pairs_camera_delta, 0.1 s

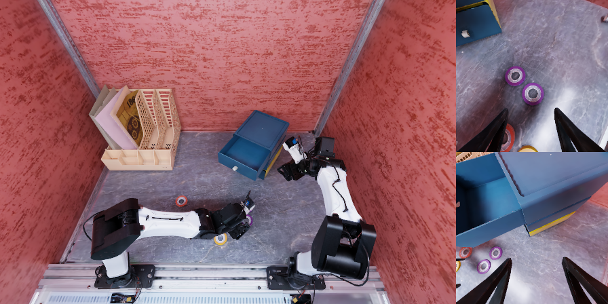R 239 54 834, -39 1 92, 83 -42 36, 74. L 53 268 824, 50 14 85, 61 64 -47, 67. Camera 881, 0 -64 -77

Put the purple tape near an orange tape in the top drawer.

R: position x=-8 y=+13 z=+12 rotation rx=-0.7 ry=-1.9 rz=-1.8 grip=+1 | L: position x=+8 y=+0 z=+13 rotation rx=-1.6 ry=-0.2 rz=-2.8 grip=+1
